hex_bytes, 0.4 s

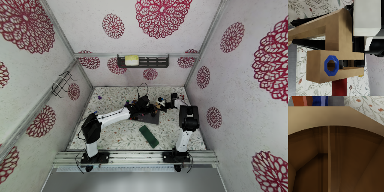R 120 785 511, -85 49 17, 20 0 98, 20. L 86 698 435, 71 60 37, 68 -73 -13, 35. Camera 887, 0 77 64, 100 0 0

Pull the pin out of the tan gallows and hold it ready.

800800800800800800FFF7FC8068768087FC7FE9B2
